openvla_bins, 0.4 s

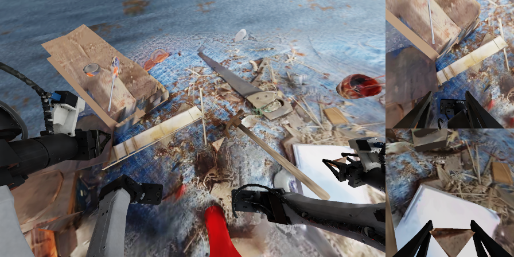R 503 107 459, -9 -30 95, 95 -31 0, 68. L -268 24 364, 3 -15 99, 100 1 -3, 59. Camera 554, -3 -37 -93

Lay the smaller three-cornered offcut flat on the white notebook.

128 132 136 128 127 128 75 128 128 128 128 128 128 164
